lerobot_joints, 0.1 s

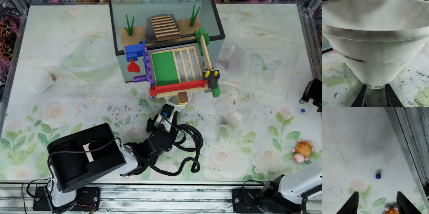R joints -29 106 77 -61 0 0, 296 -469 62, 1 0 -100, -49 -87 -1, 57. L joints -63 116 33 59 -36 -15, 277 -17 23, 85 -38 -35, -41 -91 0, 28. Camera -1 3 844, 34 2 -94, 1 -100 -2
{"right_j1.pos": -29.4, "right_j2.pos": 105.6, "right_j3.pos": 76.7, "right_j4.pos": -61.0, "right_j5.pos": -0.1, "right_j6.pos": 0.1, "right_grip.pos": 60, "left_j1.pos": -62.9, "left_j2.pos": 116.3, "left_j3.pos": 32.5, "left_j4.pos": 58.8, "left_j5.pos": -35.8, "left_j6.pos": -15.4, "left_grip.pos": 30}

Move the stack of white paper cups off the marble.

{"right_j1.pos": -29.4, "right_j2.pos": 105.6, "right_j3.pos": 76.7, "right_j4.pos": -61.0, "right_j5.pos": -0.1, "right_j6.pos": 0.1, "right_grip.pos": 59, "left_j1.pos": -62.3, "left_j2.pos": 117.0, "left_j3.pos": 33.7, "left_j4.pos": 57.7, "left_j5.pos": -34.9, "left_j6.pos": -14.9, "left_grip.pos": 29}
